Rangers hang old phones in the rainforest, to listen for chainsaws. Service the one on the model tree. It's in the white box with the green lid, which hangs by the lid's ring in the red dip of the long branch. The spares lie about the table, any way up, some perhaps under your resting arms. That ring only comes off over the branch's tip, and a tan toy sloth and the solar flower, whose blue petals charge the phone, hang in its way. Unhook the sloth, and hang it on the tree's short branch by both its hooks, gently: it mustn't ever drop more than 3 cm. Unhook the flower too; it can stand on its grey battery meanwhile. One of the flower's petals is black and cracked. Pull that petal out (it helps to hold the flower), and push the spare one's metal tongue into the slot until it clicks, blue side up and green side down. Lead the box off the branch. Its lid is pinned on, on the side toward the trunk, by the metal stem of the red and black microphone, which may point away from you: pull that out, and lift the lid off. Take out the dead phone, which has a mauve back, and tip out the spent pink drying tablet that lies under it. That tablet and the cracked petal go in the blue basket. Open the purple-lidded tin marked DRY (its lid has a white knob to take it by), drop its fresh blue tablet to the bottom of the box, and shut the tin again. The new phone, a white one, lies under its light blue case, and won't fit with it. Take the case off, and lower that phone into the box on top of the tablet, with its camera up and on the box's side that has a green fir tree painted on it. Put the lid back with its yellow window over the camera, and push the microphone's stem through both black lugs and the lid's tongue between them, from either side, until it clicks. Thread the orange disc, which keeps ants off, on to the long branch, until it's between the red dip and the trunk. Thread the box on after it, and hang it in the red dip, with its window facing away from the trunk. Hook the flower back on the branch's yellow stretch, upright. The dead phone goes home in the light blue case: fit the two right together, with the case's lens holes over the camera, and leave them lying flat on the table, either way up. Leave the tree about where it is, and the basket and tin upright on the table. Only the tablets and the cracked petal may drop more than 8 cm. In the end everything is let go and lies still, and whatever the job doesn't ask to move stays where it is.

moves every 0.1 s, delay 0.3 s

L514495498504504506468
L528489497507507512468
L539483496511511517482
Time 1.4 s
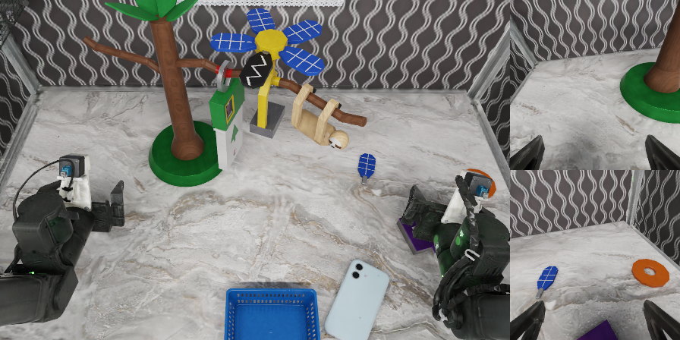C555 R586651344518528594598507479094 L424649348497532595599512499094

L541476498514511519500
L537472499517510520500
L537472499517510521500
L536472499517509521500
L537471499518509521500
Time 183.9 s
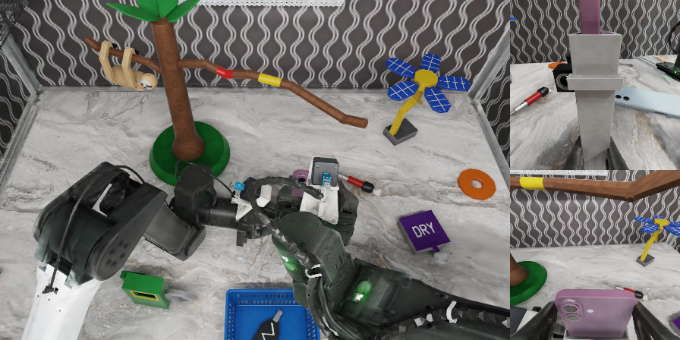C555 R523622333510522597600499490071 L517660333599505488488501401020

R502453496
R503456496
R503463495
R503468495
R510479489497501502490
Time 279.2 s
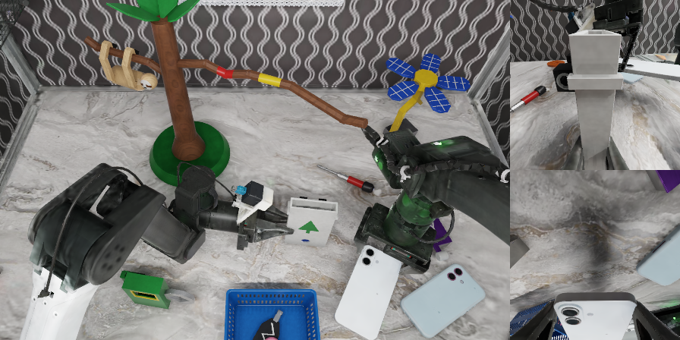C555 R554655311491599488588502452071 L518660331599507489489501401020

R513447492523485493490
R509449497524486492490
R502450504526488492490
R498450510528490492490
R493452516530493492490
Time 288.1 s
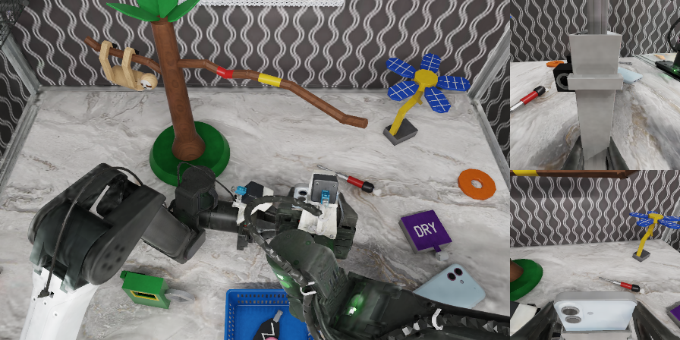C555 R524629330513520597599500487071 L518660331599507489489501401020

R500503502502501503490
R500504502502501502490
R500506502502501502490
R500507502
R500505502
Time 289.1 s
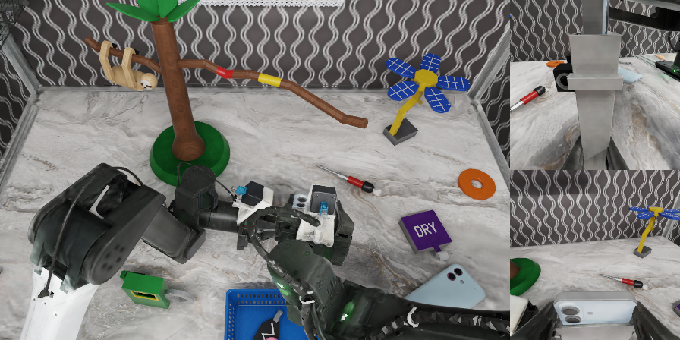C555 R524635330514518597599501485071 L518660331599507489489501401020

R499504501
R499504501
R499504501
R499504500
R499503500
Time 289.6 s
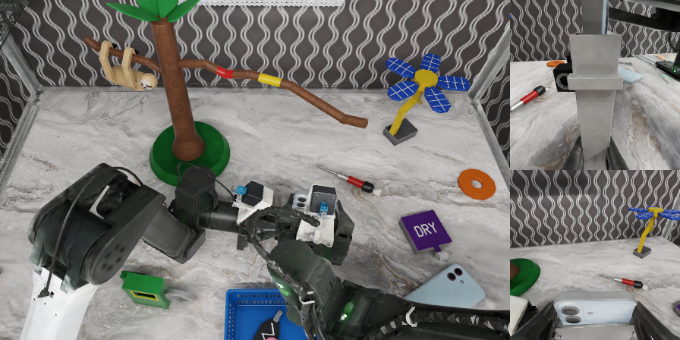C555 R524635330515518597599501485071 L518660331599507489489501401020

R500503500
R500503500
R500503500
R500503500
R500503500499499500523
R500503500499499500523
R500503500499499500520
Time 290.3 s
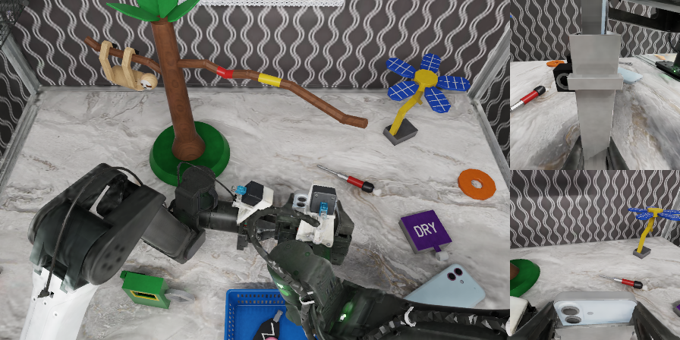C555 R524635330515517597599502485071 L518660331599507489489501401020

R502497500
R503494500501502498500
R503494500501502498500
R502489494501502498500
R501483489501502498500
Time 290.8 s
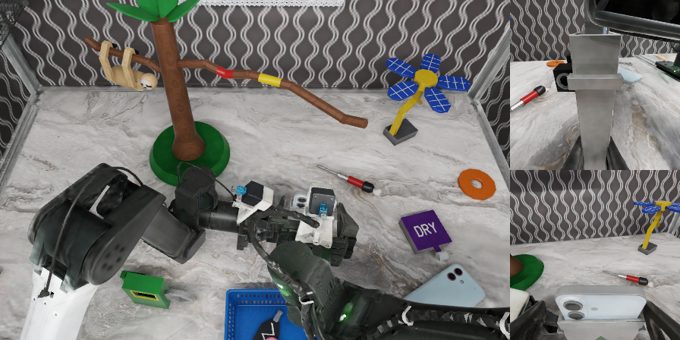C555 R523637331511520597599503488092 L518660331599507489489501401020

R500478484
R498474482
R497468482502502501500 L500501500500500500530
R498464483502502501500 L500501500500500500530
R508458485501502500500 L500499500501500500526
R517456486500501499500 L502485503508501496500
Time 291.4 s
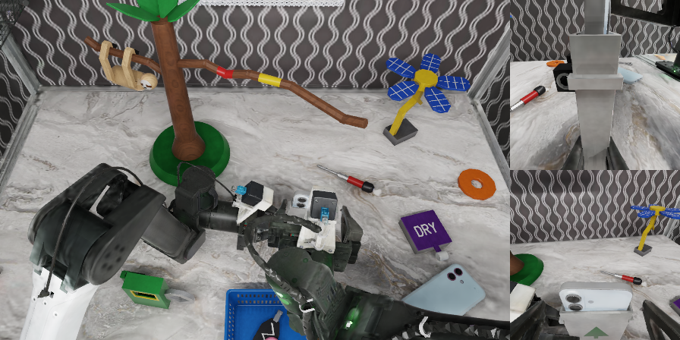C555 R523633327512520597599501487092 L518660331599508489489500401022

R518467490 L504477505511501494500
R525474494498500497500 L504476505511501494500
R531482499497498495500 L504477505511501494500
R538481501496496495500 L503478505510501494500
R529486500497496495500 L503481504508501495500
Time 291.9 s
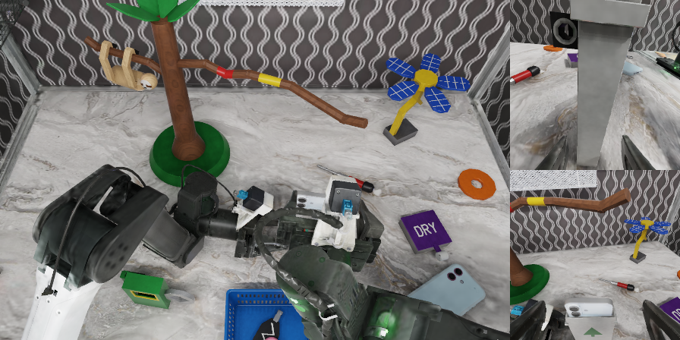C555 R527619322511519598599504488092 L517666330599512490491490401049

R527497502493495495500 L497485502506501497500
R527507506490495494500 L491490501503501498500
R536509510488497495500 L486495500
R524506505491496497500 L486501500
R519512507489496499500 L481505499497500501500
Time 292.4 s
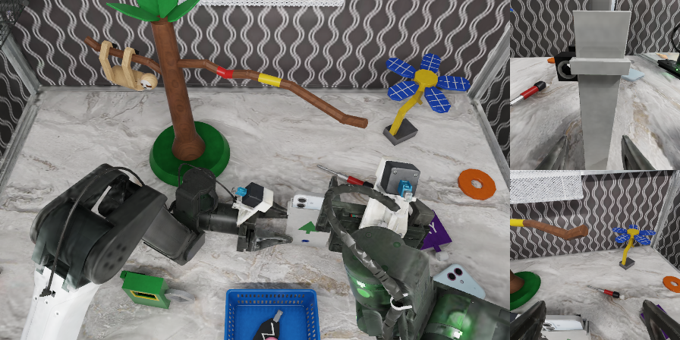C555 R541611323512521597599504487092 L517661331599508490490500400049

R518519512488497501500 L477506498497500502500
R525522517486500503500 L472505498497501502500
R516514513490499503500 L477505498497501502500
R511514514490498504500 L476502498496500502500
R512513516490499506500 L474502496494499503500
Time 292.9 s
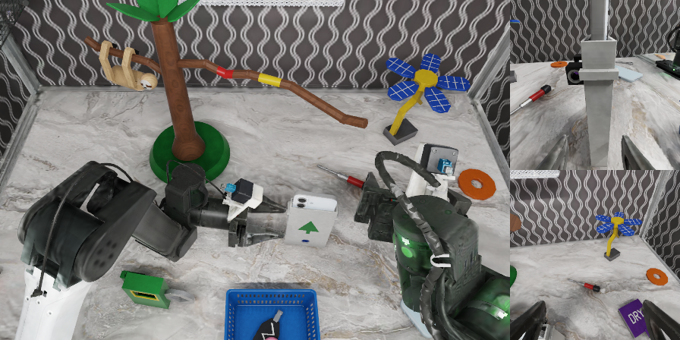C555 R555616328516533593598501482092 L512658333599507490490503401049

R520515521489502507500 L468499497493498503500
R513509516492501506500 L474500499493498503500
R511509516492500507500 L474494499493497503500
R514510518492501507500 L474489498492495504500
R522513523490503507500 L469482498491493505500
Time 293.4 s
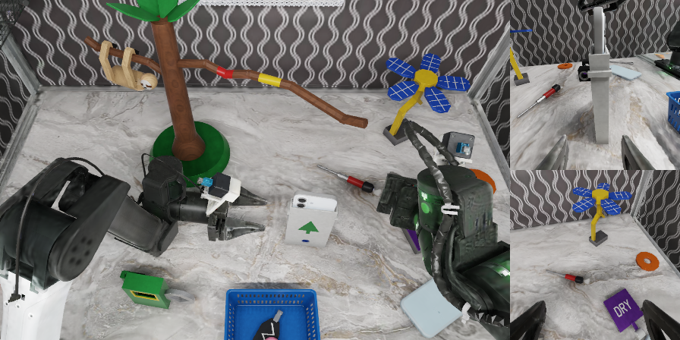C555 R567626334521550584597500475092 L503654335600506493493507400049

R514510518493502506500 L475487500492494504500
R512510518493501506500 L475489500491493504500
R515510519492501507500 L474494498488492505500
R523513524491504507500 L469491498487490505500
R517509519493502505500 L475493500489492504500
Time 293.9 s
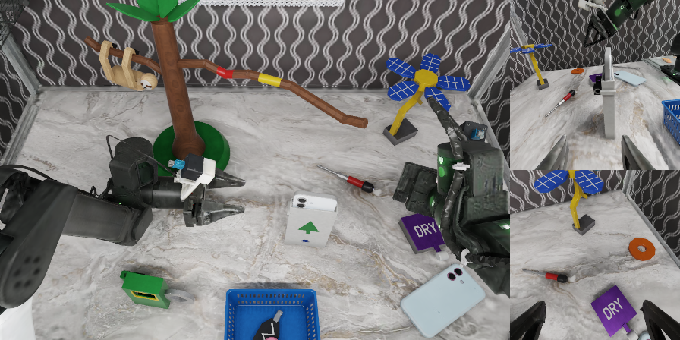C555 R576634339524563574595502468092 L494641337600507501500510401049

R514511518492501505500 L483495491490489504500
R517512519491501505500 L489501481488487505500
R524515524490503506500 L490498474487484505500
R517512518492502505500 L493498483489486504500
R516514516491502505500 L498503486489487503500
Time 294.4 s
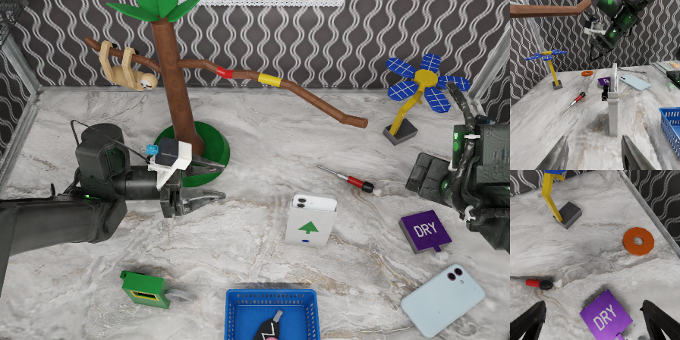C555 R585642346524573563592504461092 L486631336599509510510510401049

R517515517490502505500 L502514484486487504500
R525518522488504505500 L504518478485486504500
R519515515491502504500 L502515484487489503500
R519516511490502505500 L500514490489490503500
R521515510490503505500 L499518494488490503500
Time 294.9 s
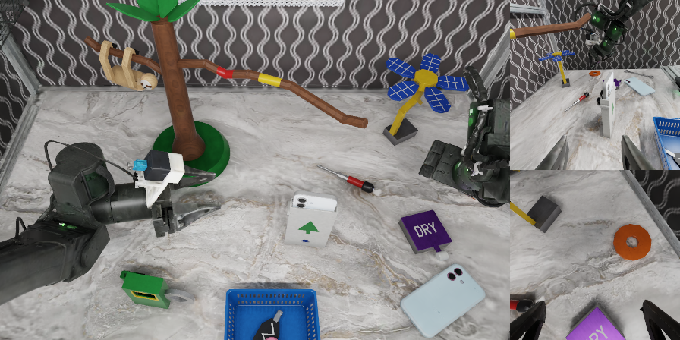C555 R595649353524583551588503453092 L485624327596511524523510403049

R527516515489504505500 L500521491488491503500
R521515510491503504500 L500518492489492503500
R517512503491502504500 L498518497490494503500
R513508499493501504500 L497520501489495503500
R514505502495501504500 L497523501489496503500
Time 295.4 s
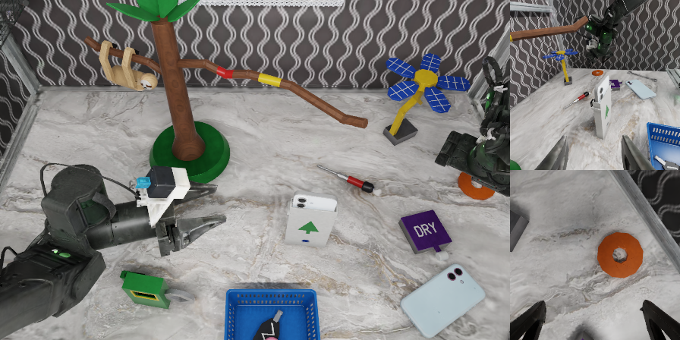C555 R607656360524589539583502445092 L486622321594512532531509405049

R513506501495501503500 L498522500489497502500
R509506500495500503500 L498521500490498502500
R506505500496499503500 L499518499492499502500
R505504500496499503500 L500514500494499502500
R506504501497499502500 L500509500496499501500
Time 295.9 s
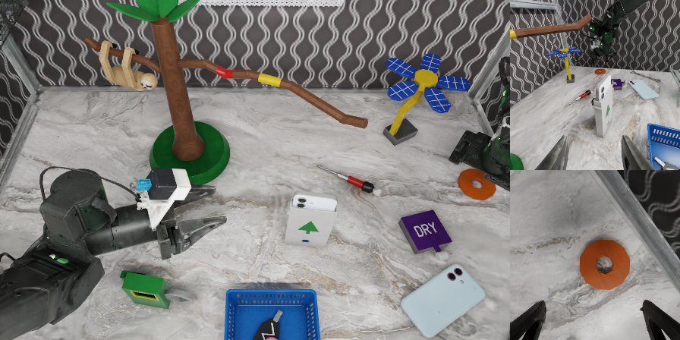C555 R614659360523592532580501440092 L486623321593514535535507406049

R507504502497500502500 L500505500
R506505501497500502500
R503503501497499502500
R500502501498499502500
R498501501498498502500
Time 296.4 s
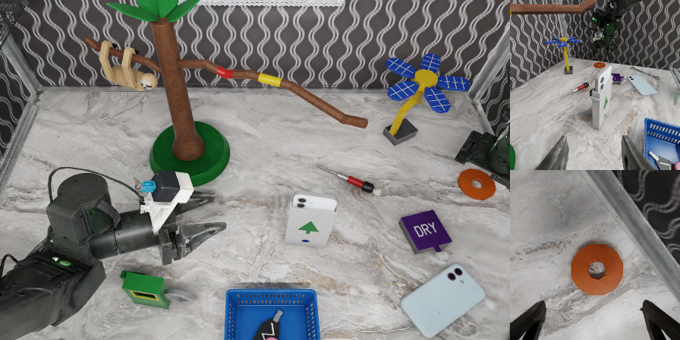C555 R617660360522593529579500439092 L486627321592518536536501407049

R498501501
R498501501
R498502501
R499502500
hold
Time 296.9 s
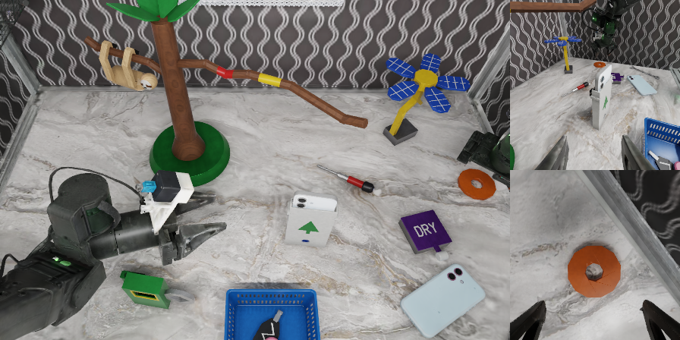C555 R618661360521594528579500438092 L486627321592518536536501407049

hold
hold
hold
hold
hold
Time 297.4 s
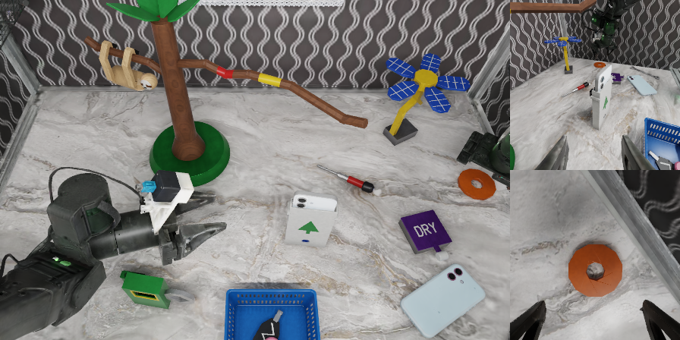C555 R618661360520594527580501439092 L486627321592518536536501407049

hold
R502511504
R504520506501501499500
R504522507
R505522507
R505519506
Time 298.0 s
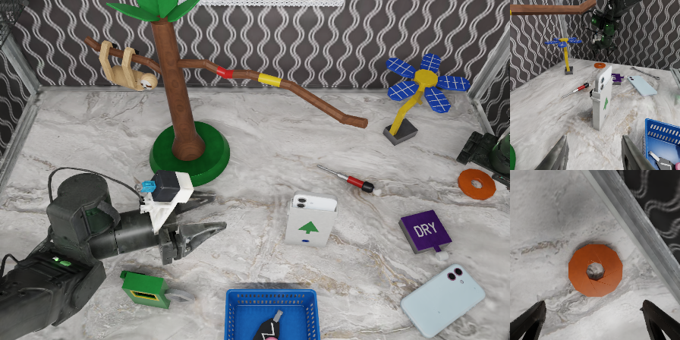C555 R618662361519595526580500439092 L486627321592517536536501407049

R504516504
R503516502
R503515501
R503515501
R502513500
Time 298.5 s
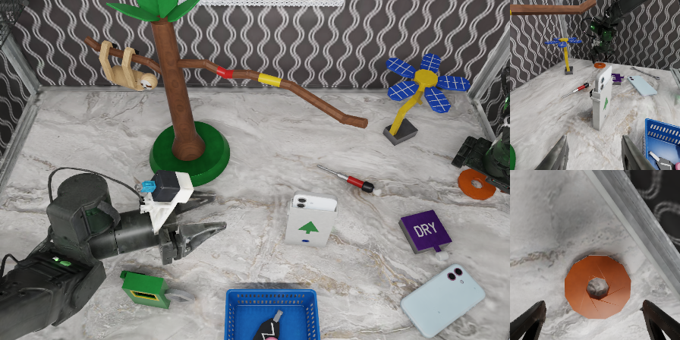C555 R619669363520594527579501439092 L486627321592517536536501407049

R501514499
R501513499
R502514500
R502514499
R501512498
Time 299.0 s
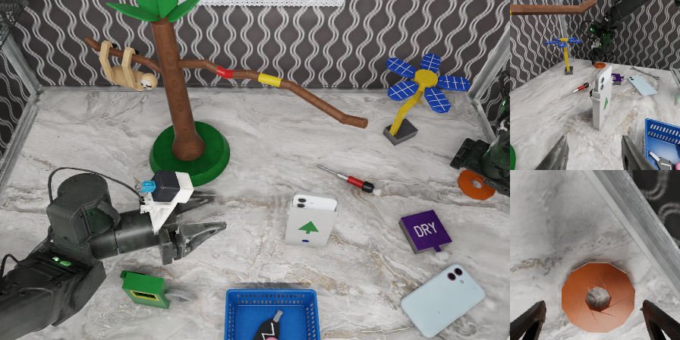C555 R620671365520594527579501439092 L486627321592517536536501407049

R501508498
R500506498
R500506497
R500506497
R500505497
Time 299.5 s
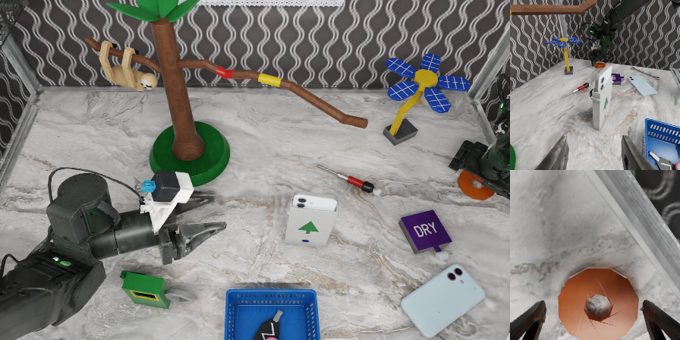C555 R621674365520594527579501439092 L486627321592517536536501407049

R500502499
hold
hold
hold
hold
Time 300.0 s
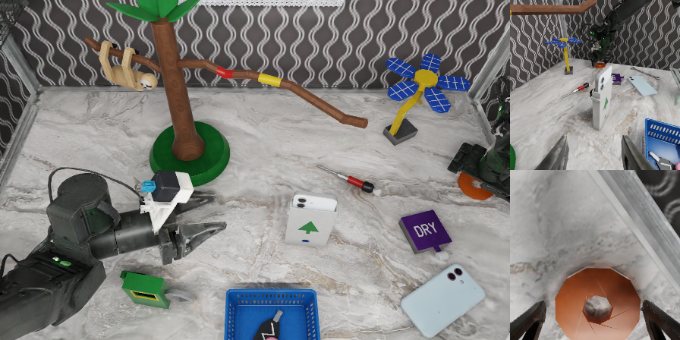C555 R621675365520594527579501439092 L486627321592517536536501407049

R500501498499501500460
R500501498499501500460
R499501499499501501460
R499501499499501501460
R499500499499500501460
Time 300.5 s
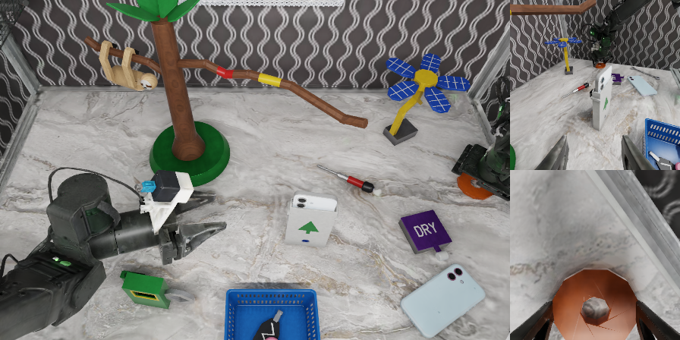C555 R621675365521594528579500439075 L486627321592517536536501407049

R499487499 L515483500496502493490
R499473498 L530465499493503485490
R489458492504501503490 L543449501491503478494
R481444489511501505490 L546434507491501474500
R468434481519502508490 L545427511491498472500
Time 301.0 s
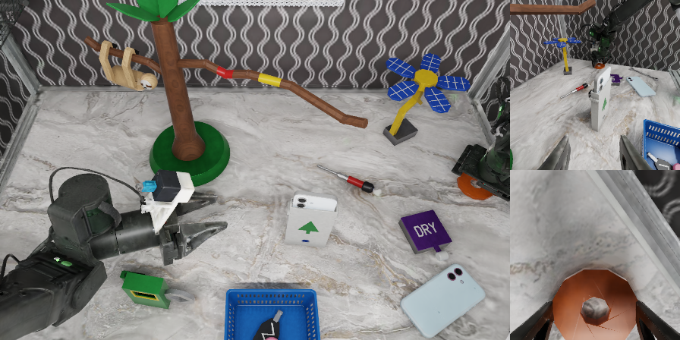C555 R621675364520594526579500439075 L488626320593516534534498406043

R459428478524502510490 L543424511490497471500
R459435483526502510490 L534435510492497475500
R463444492525502509490 L525446511493496479500
R464452497524501509490 L518455511494496482500
R473464503519500507490 L511465510496496486500
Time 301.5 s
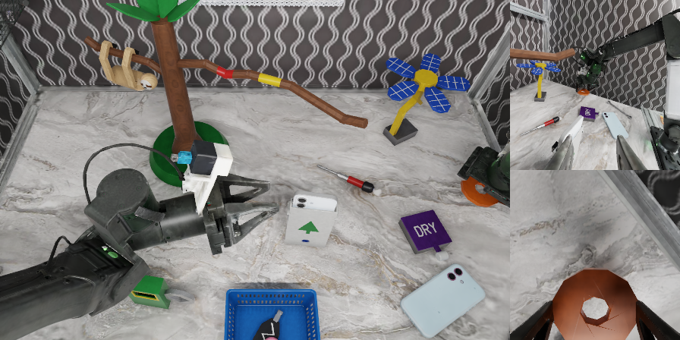C555 R613661352514593533576511436075 L507609318597495526524477406040

R473463502519501506490 L509469509498497488500
R472459501520501506490 L507472508499497490500
R465455496521502507490 L509471507499497490500
R473458501519501505490 L507474506500497492500
R473457503519502505490 L504478506501497493500
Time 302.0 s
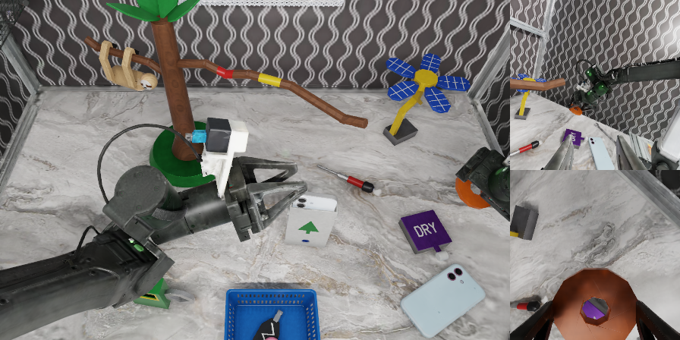C555 R602650346508587548572529437075 L514600320595483527520465408040

R472459502519502506490 L500483507501496495500
R465458496519503507490 L500485506502497495500
R474461499517502505490 L500485506502497496500
R474457501518504505490 L500485505502497496500
R474459501517505505490 L500487504502498497500
